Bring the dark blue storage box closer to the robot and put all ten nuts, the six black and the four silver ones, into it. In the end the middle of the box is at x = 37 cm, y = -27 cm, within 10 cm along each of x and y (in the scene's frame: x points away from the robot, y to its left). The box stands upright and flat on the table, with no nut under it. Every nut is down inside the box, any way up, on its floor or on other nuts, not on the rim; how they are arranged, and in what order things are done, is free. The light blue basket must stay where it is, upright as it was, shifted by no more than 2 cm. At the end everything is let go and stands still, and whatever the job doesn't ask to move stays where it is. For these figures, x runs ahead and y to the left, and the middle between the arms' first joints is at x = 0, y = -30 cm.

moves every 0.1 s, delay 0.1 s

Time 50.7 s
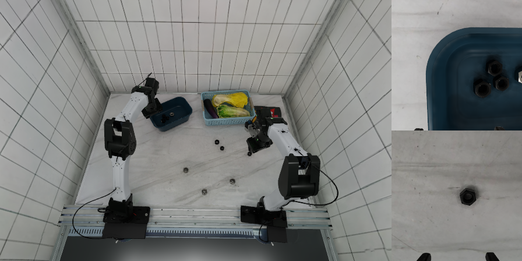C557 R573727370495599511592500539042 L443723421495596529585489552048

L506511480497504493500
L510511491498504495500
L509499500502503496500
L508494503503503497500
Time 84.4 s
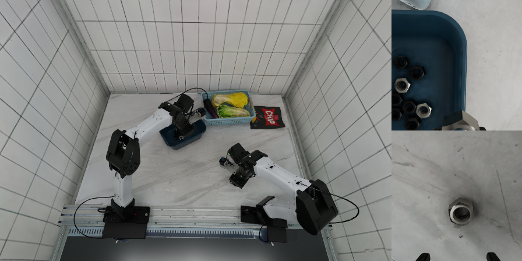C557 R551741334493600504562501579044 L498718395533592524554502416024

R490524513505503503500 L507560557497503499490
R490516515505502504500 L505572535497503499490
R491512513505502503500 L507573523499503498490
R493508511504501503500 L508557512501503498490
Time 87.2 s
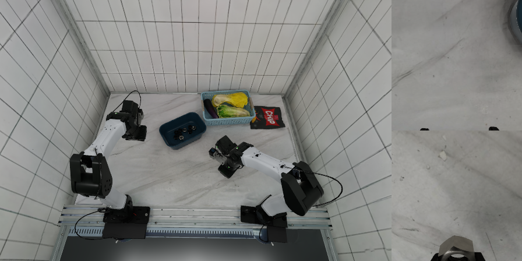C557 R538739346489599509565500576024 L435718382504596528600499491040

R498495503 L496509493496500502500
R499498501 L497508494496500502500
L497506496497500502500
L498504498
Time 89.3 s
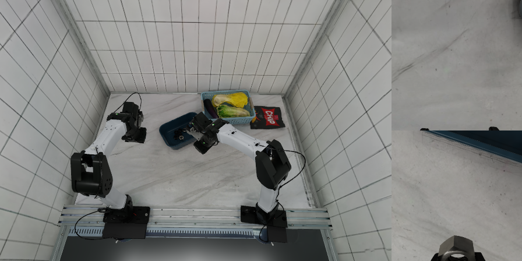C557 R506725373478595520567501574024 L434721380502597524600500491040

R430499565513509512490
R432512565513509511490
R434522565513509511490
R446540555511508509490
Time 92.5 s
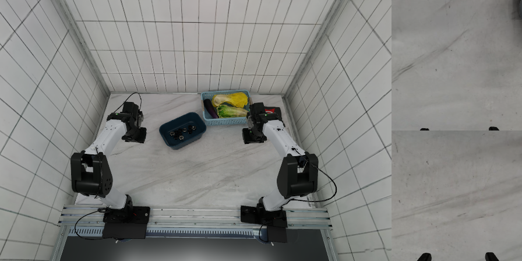C557 R567721379498597523600500509042 L434721380502597524600500491040

R503499498
R503499498
R503499498
R503499498
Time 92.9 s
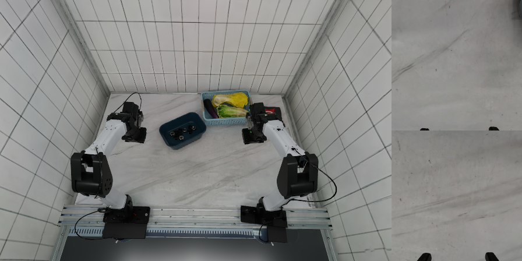C557 R567721379497597523599501511042 L434721380502597524600500491040

R502499498
hold
hold
hold
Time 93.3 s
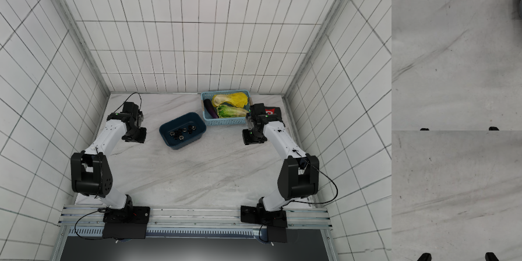C557 R567721378497597523599500513042 L434721380502597524600500491040

hold
hold
hold
hold
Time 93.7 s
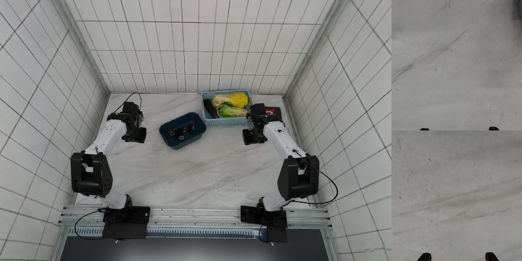C557 R567721378497597524599500512042 L434721380502597524600500491040

hold
hold
hold
hold
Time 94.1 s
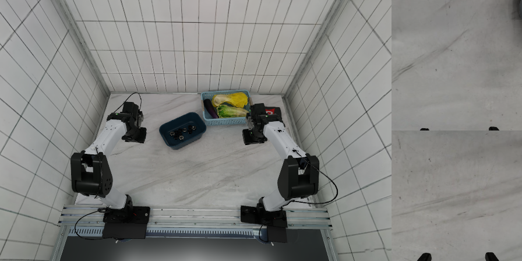C557 R567721378497597524599500512042 L434721380502597524600500491040

hold
hold
hold
hold
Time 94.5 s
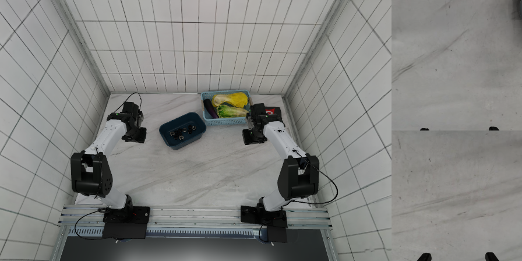C557 R567721378497597524599500512042 L434721380502597524600500491040

done
